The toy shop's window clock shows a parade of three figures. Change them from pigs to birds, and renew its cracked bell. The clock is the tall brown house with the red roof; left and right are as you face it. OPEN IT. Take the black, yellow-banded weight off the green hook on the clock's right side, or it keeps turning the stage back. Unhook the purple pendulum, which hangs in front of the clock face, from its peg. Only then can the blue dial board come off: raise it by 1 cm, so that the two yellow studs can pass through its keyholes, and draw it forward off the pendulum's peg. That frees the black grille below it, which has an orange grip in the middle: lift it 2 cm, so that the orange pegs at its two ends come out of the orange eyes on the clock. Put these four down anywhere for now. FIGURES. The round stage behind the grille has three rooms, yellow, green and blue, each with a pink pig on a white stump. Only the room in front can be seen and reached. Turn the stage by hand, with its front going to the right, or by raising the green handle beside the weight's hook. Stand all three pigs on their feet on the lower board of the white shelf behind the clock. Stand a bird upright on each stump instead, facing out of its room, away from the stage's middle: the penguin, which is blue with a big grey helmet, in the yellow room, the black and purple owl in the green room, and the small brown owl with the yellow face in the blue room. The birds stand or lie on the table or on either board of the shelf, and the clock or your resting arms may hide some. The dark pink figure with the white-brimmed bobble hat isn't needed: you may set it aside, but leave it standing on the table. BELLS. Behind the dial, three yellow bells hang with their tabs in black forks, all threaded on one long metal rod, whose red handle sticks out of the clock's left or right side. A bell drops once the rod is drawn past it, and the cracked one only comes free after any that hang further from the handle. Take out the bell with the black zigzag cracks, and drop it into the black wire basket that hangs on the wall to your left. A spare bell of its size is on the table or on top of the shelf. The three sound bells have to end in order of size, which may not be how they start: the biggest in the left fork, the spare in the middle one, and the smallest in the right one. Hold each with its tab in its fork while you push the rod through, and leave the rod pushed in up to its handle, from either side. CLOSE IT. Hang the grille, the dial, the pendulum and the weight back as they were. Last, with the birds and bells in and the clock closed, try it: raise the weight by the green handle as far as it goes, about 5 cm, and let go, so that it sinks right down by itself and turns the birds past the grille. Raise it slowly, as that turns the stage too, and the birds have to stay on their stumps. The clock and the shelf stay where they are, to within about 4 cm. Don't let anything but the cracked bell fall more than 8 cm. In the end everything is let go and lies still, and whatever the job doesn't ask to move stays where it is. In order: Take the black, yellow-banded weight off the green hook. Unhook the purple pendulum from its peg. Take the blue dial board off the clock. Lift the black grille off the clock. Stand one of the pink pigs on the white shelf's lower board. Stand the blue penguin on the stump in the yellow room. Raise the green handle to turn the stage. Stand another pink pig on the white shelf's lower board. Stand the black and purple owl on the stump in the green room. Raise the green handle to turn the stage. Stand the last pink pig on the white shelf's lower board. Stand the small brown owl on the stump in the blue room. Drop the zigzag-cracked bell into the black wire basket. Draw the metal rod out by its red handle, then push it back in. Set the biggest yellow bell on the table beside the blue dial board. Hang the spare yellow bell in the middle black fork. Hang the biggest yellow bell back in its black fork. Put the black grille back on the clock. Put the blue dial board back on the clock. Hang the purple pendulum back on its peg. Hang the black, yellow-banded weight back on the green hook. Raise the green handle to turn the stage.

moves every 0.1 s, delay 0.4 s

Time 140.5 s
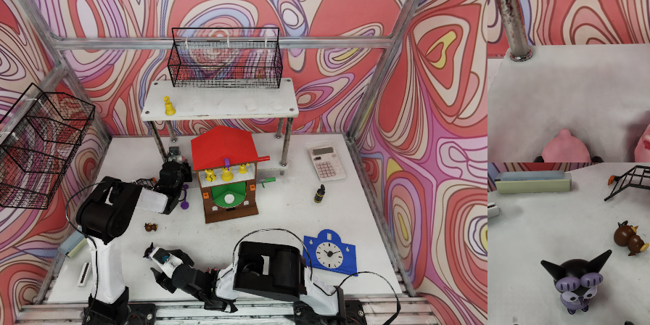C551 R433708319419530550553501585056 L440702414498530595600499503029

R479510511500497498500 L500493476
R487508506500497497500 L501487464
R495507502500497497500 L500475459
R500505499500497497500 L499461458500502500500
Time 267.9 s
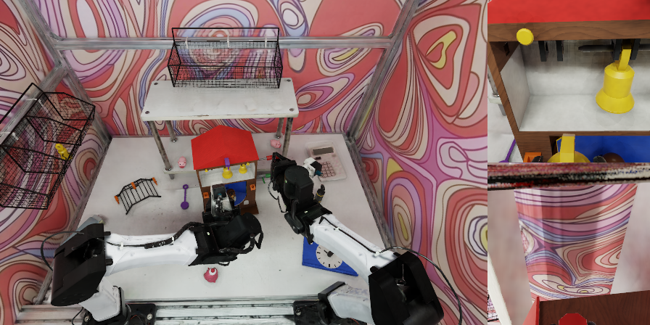C551 R526657382481513597503599487014 L480668355478515596598502522027

L498481500504501494490
L496482500504500495490
L495483500503499495490
L494486499503499495490
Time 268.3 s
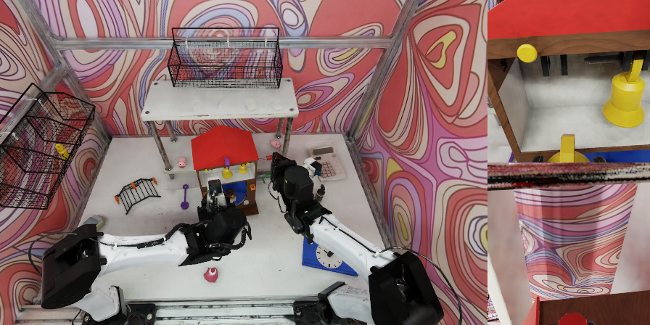C551 R526657382481513597503599487014 L479668359484514598599504516027

L495491500502499497490
L497497500
L498501501
L499503500
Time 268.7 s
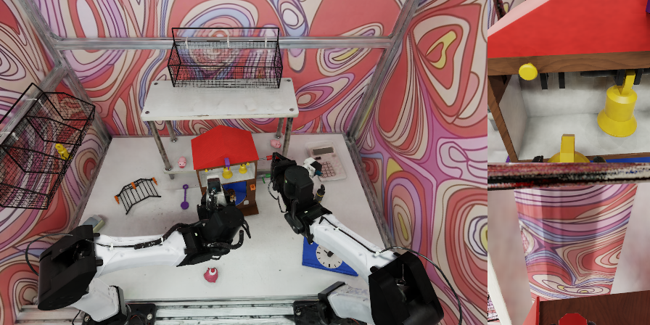C551 R526657382481513597503599487014 L479664359485513598599501515027

L499503500
L499502500
L499502500
hold
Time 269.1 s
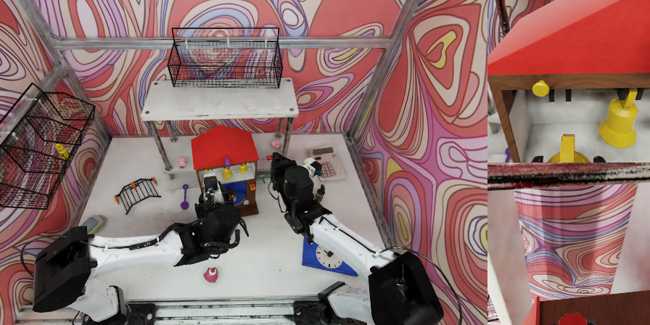C551 R526657382481513597503599487014 L478662359485512598599498515027

hold
L499501503500498501490
L498501506
L497501507500497501490
L498501509500497501490
L500502509500497501490
L502501509500497501490
L502500509500497500490
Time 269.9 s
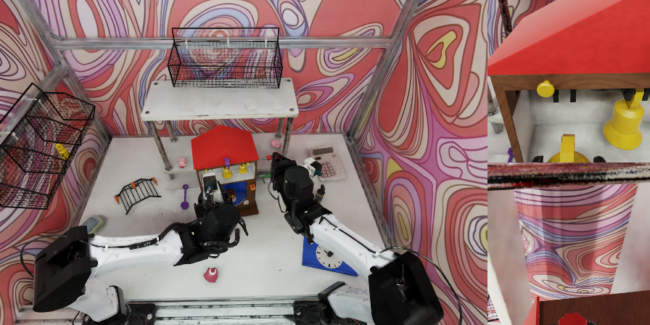C551 R526657382481513597503599487014 L477663359484512598599498516027

L503497510501497499490
L502497510501497499490
L502498510501497499490
L502497510501497499490
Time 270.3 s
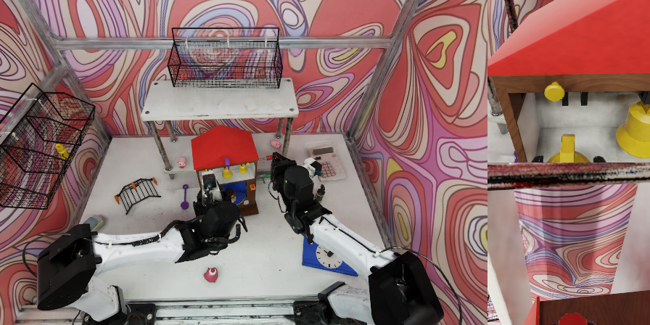C551 R526657382481513597503599487014 L476664362481512597598500519027

L503496510501497499490
L504495508
L504496505
L505497503
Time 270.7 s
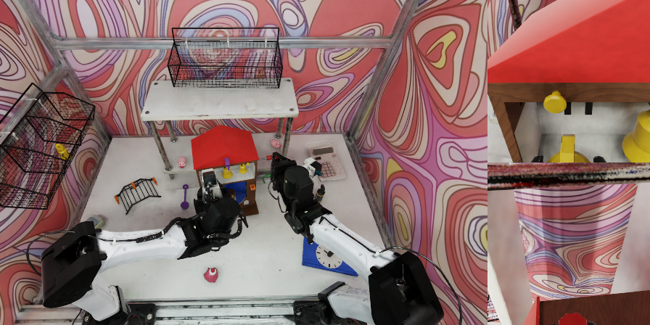C551 R526657382481513597503599487014 L475665364478512597598500522027

L504497503
L504497503
L505497503
L504498502
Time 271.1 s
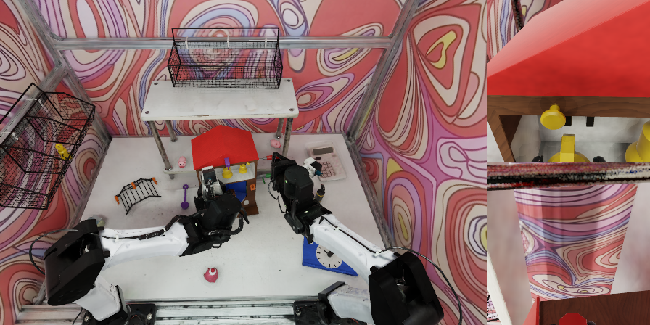C551 R526657382481513597503599487014 L474664366477512596597500524027

L502499501
hold
hold
hold
hold
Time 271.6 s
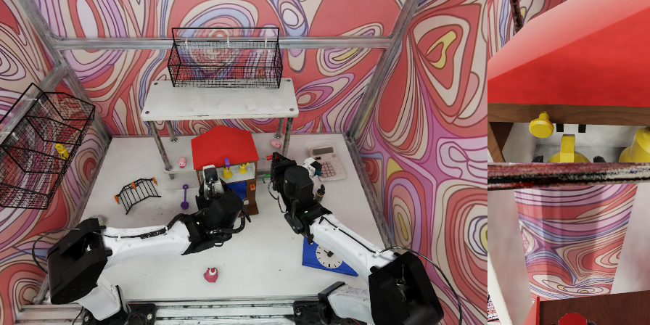C551 R526657382481513597503599487014 L475664366476511596597499524027

L500501501
hold
L500501501
L499500502
L499500502
L500500502500499500490
L501499502
L501500502
hold
L499500501
hold
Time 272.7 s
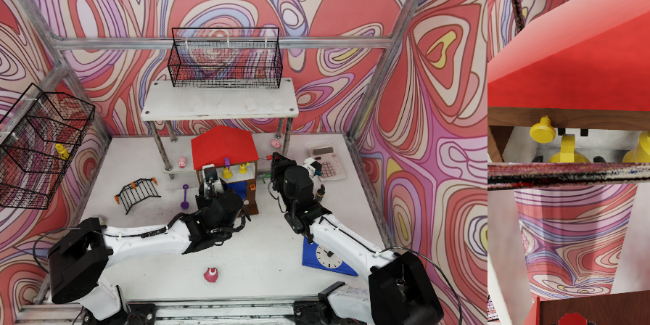C551 R526657382481513597503599487014 L475664367475511596597499525027

L499500501
L500500502
hold
L500500502
hold
L500500501500500500490
hold
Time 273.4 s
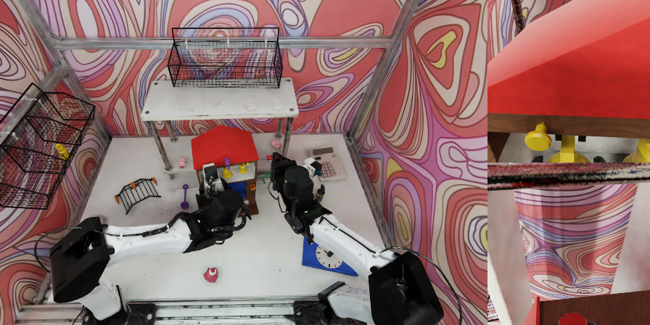C551 R526657382481513597503599487014 L475664368475511596597499525028

L501500502
hold
L500499502500499499490
hold
L500499501
L499502502
L498502503
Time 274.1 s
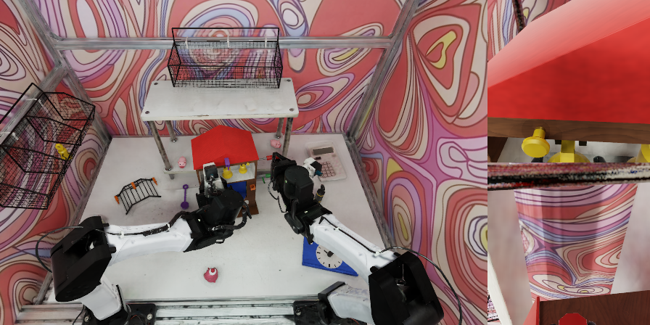C551 R526657382481513597503599487014 L475664368474511596597500526028

L498501505500498500490
L499500507
L499499508500498499490
L499498508500498498490
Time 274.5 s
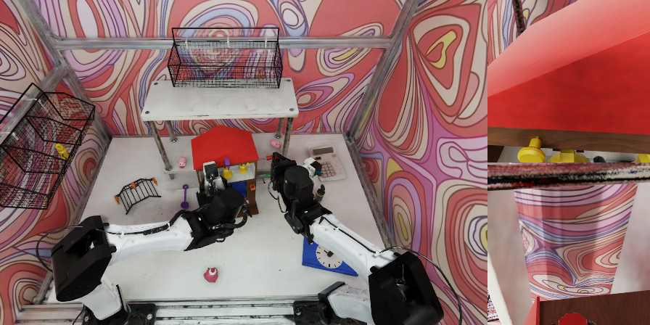C551 R526657382481513597503599487014 L475663369474511596596499527028

L500498505
L500500502
hold
L500502500
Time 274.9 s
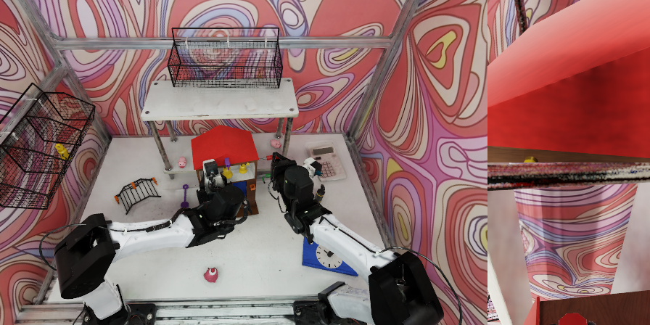C551 R526657382481513597503599487014 L474663371472511595596499529027

L500502500
hold
hold
hold
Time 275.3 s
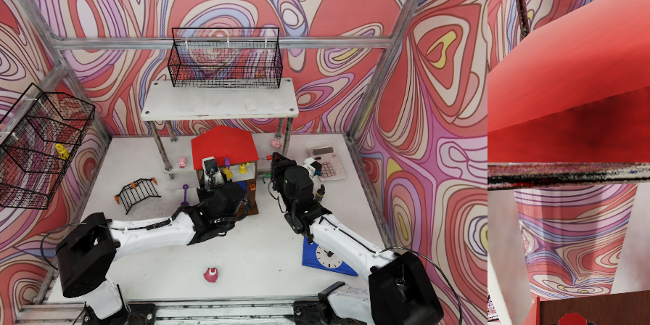C551 R526657382481513597503599487014 L474663372471511595595498530028

R497500500
R494500499
R494500499
R491500499
R489500499
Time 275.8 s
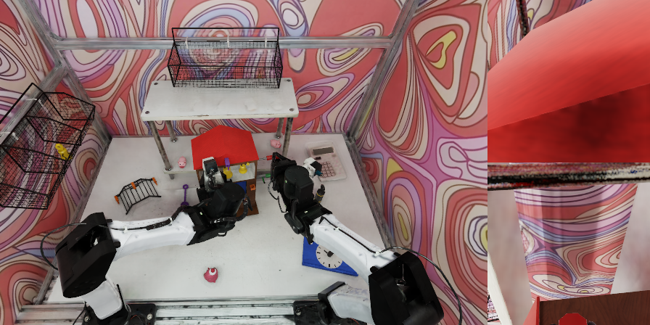C551 R526657382481513597503599487014 L474663372471511595595498530028

R489500499
R486500499
R483500498
R483500498
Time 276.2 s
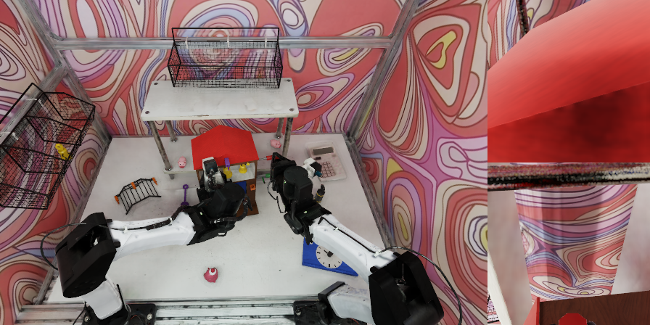C551 R526657381482513598503599487014 L474663372471512595595498530028

R480500498499496501500
R477500497499495501500
R476500497499494501500
R474500497499494501500
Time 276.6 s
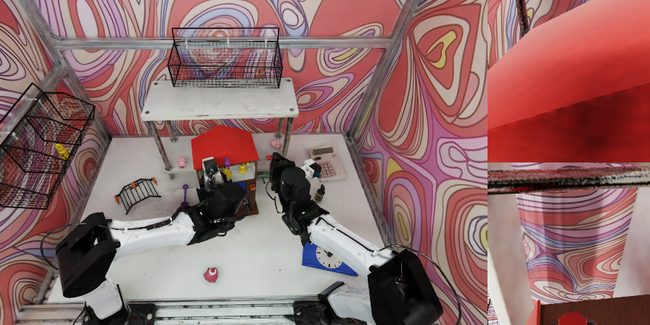C551 R526657381485512598503599488014 L474663372471512595596498530028

R500500500500500500500
R500500500
hold
hold
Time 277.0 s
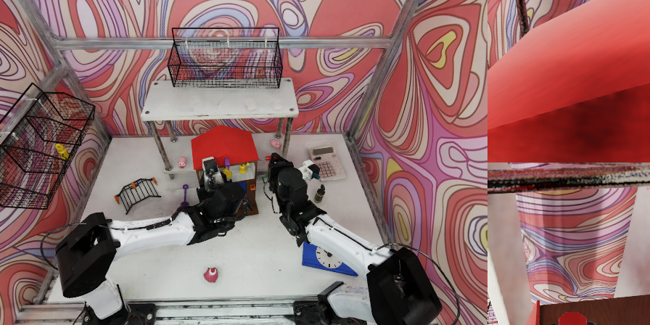C551 R525657381487512598502599488014 L474663372471512595596498530028

R502500501500498500500
R505500502500496500500
R506500502499494500500
R507499502499494500500
R504499501499495499500 L500499499
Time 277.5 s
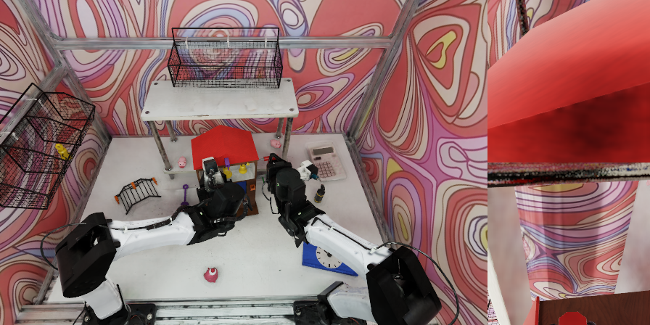C551 R524657381487512598502599488014 L474663372471512595596498529028

R501500499500497499500 L500497497
L500497497
L500497498
R497500499 L500496498
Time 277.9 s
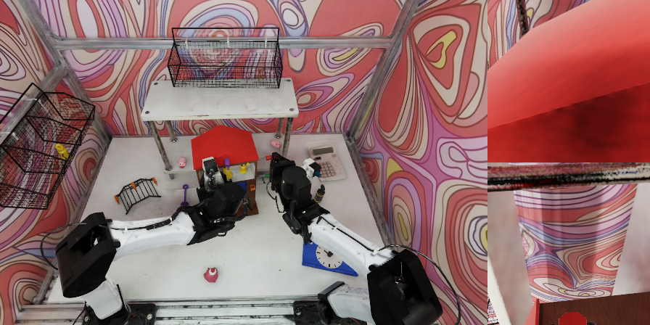C551 R526657382482513598502599487014 L474663372471512595596498529028

R494499498 L501496498
R494499498 L501496498
R493500498 L500496498
R490499498 L500495498
